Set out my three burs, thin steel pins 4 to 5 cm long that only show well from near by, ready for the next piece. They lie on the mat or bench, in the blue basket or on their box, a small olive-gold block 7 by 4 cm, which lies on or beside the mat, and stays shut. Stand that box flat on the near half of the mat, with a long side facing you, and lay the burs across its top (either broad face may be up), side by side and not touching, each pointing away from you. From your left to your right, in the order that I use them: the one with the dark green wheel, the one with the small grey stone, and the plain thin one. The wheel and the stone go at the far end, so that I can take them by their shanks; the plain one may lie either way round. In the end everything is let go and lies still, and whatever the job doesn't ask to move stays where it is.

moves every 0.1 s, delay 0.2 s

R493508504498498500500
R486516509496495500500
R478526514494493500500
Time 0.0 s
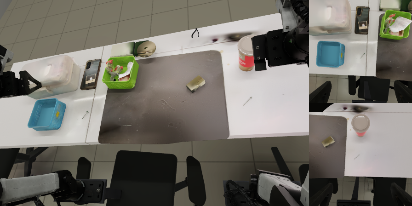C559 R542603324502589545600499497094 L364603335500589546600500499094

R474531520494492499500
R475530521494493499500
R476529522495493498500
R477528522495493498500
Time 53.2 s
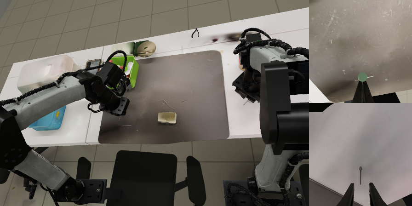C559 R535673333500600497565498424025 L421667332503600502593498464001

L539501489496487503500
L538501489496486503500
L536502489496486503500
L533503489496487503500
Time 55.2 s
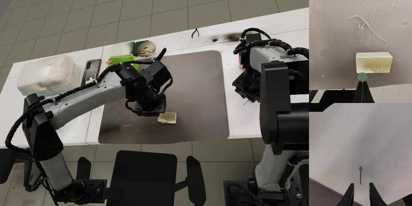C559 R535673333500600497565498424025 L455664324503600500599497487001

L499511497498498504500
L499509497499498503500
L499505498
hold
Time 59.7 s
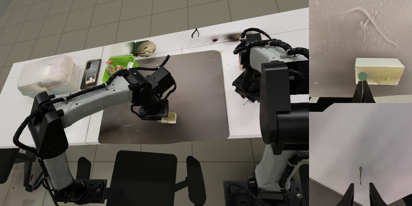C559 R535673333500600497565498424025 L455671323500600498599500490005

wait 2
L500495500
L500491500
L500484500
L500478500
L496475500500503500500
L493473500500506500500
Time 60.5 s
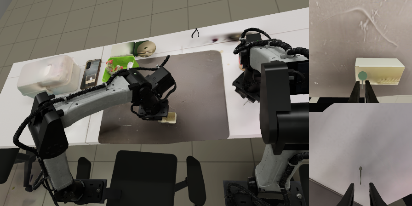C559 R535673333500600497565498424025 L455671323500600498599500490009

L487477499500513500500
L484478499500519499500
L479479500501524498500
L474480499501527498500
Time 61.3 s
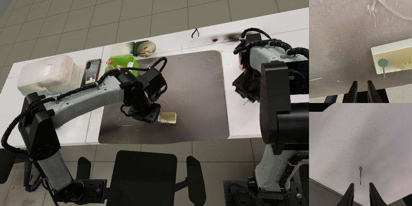C559 R535673333500600497565498424025 L445670321495600494591502459019

L483484506504530494500
L483485505504530494500
L484485505504531494500
L484486505504531494500
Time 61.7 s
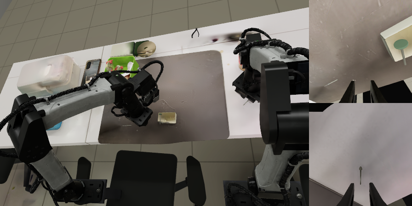C559 R535673333500600497565498424025 L437671321495600494577500436023

L483486505504531494500
L483486505504531494500
R497505498 L483486505504531494500
R495509497 L484487505504531494500
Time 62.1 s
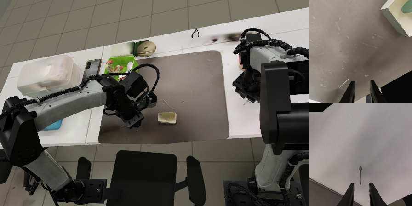C559 R535673333500600497565498424025 L430671321495600494555498417023

R495512496 L484488504504531494500
R496515495 L485488504504529495500
R497514495 L490487505504522495500
R497513497 L493487505504521495500
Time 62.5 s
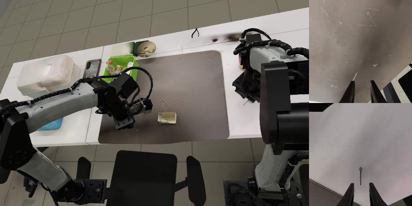C559 R535674333500600497565498424025 L423672321495600494530496405023

R497513498 L494488505504520495500
R497514497 L493489503503519495500
R497515496 L495490504503515495500
R497514496 L496491504503511495500
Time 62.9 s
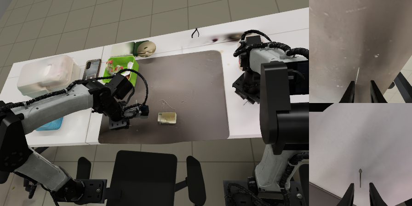C559 R535675333500600498565498424025 L420672321495600495510495401023

R497513497 L498492504504508495500
R497512496 L498493503504507495500
R497511496 L500490504504504495500
R497511495 L502488505504503495500
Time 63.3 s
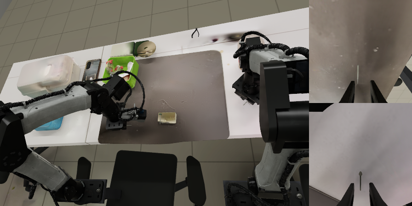C559 R535676333500600498565499424025 L417674321495600494499494400023

R497510495 L503486505504501495500
R497510495 L503486504504501495500
R497508496 L503486504504500496500
R497505499 L503486503503500496500
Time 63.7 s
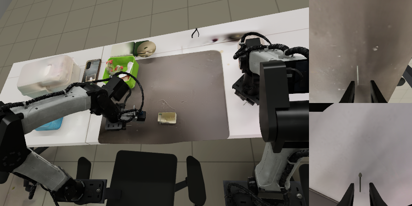C559 R535677333500600498565498424025 L416675322496600495496495400023

R497505498 L502489503503500497500
R497505498 L501493502
R497505497 L501497500
R497505497
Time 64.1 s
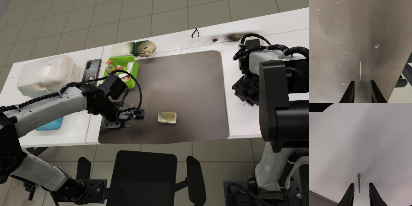C559 R535678332500600498564498423025 L417672323498600499496498400023

R497505497
R497505497 L503504501
R497505497 L504507502499499499500
R497505497 L505508502
R497505497 L504511502
R497505497 L504513501
R497505497 L503514500
R497505497 L502517498
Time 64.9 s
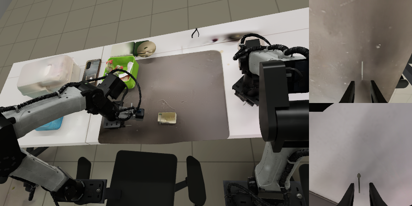C559 R535678332500600497564498423025 L417672323499600500496500400023

R497505497 L501519497497499501500
R497505497 L501520497497499501500
R497505497 L501519497497499501500
R497505497 L501517497497499501500
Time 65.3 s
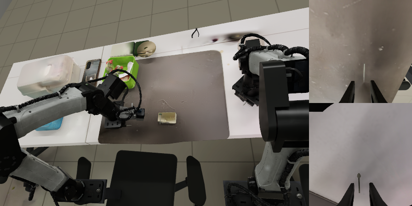C559 R535678332500600498564498423025 L418673324500600501496501400023

R497505497 L501515497497499501500
R497505497 L501514496497499501500
R497505497 L500513496497499501500
R497505497 L500513496497499501500
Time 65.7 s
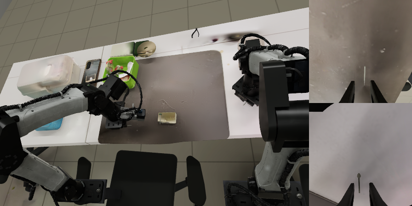C559 R535678332500600498564498423025 L418674324500600501496501400023

R497505497 L500511496497499501500
R497505497 L501506498
R497505497 L501502499
R497505497
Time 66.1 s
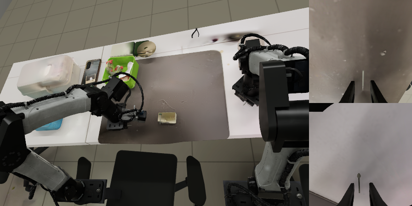C559 R535678332500600497564498423025 L417677323498600499496499400023

R497505497
R497505497
R497505497
R497505497 L500501499
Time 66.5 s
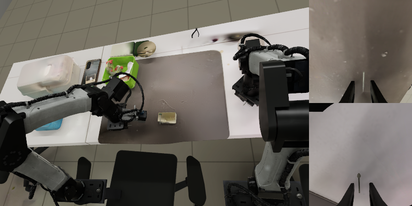C559 R535678332500600498564498423025 L417677324499600499496499400023

R497505497 L500502499
R497505497 L500502500
R497505497 L500502500
R497505497 L500502501
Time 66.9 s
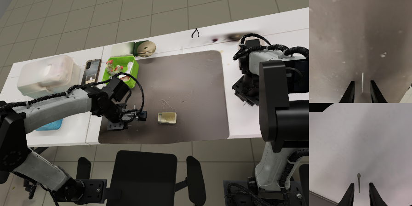C559 R535678332500600498564498423025 L417677323499600498497498400023

R497505497
R497505497
R497505497
R497505497
R497505497
R497505497
R497505497
R497504497 L501502500
R497503497 L501502500
R497503497499499500495 L500502500500500500495
R497503498499499500495 L500502500500500500495
R498503498500499500494 L500502500500500500494
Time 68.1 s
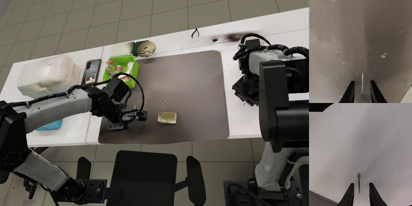C559 R535678332500600498564498423024 L417678323499600498497498400023

R499503497499499500494 L500502499499500500494
R499503497499499500494 L500502498499500500494
R499503497499500500494 L500502497499500500494
R499503497499500500495 L500502497499500500495
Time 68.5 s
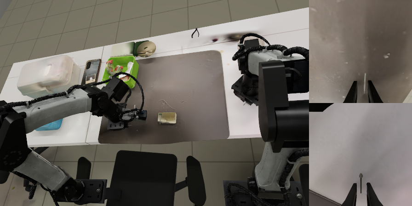C559 R535678333500600498564499424016 L418678324499600499497499400015

R499503497499500500495 L499502497499500501495
R499503497499500500495 L499502497499500501495
R499503497499500500495 L499502497499500501495
R499503497499500500495 L499500497
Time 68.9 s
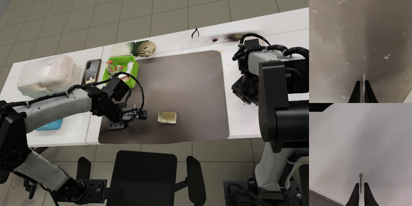C559 R535678333500600499564499424007 L418678324500600499497499400005

R499502497 L498500496
R499502497 L498500497
R499502497 L498500496
R499502497 L498500496
R499498497499500500507 L498494497
R499494497 L498488497
R499485497 L498480496
R499477497 L498471496
R499477497 L499472497
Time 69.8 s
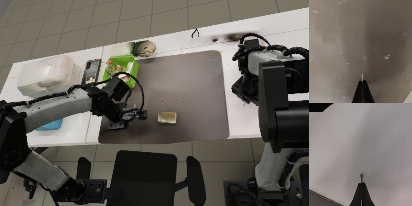C559 R535678333501600499564499424001 L418678324500600499497499400001

R499478499 L501473500
R500479503 L501477501
R500479505 L502478501
R500479506 L502478503503500498500
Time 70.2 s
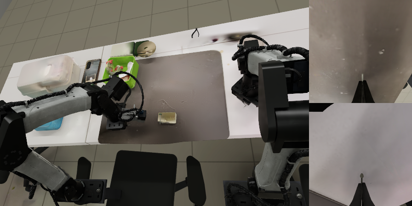C559 R534677331500600495565496424001 L417676323497600496497496400001

R500479506503500500500 L503478503503500498500
R500482505503500500500 L503480503503500498500
R500489502 L502487502
R500496499 L500495500
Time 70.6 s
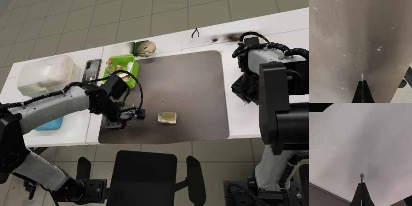C559 R535674332500600497565497424001 L417673323498600497497497400001

hold
hold
hold
R500501502
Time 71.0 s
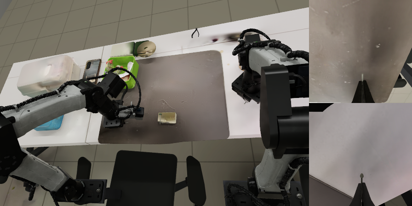C559 R535672332500600497565497424001 L417670323499600498497498400001

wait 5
L501501500500490500500
L501501500500479500500
L500501501500465500500
L500501501500456500500
L500501501500458500500
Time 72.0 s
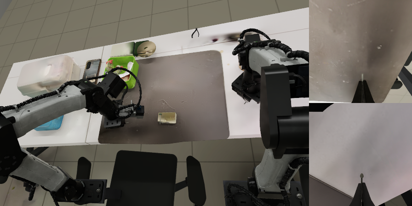C559 R535672332500600497565497424001 L417670323499600498508498400001

L500501501500462500500
L507500501500470500500
L515499502500477500500
L527498503500478500500
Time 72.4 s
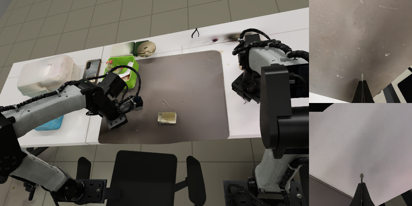C559 R535672332500600497565497424001 L418670323499600498544499410001

L534500503499476501500
L537502501497473502500
L537503500497471502500
L536502500497470502500
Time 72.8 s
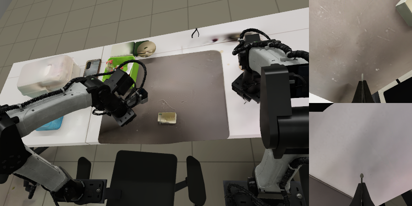C559 R535672332500600497565498424001 L428668324502600501562499421001

L535502500497469503500
L535503500497469503500
L535503500496469503500
L533504499496470504500
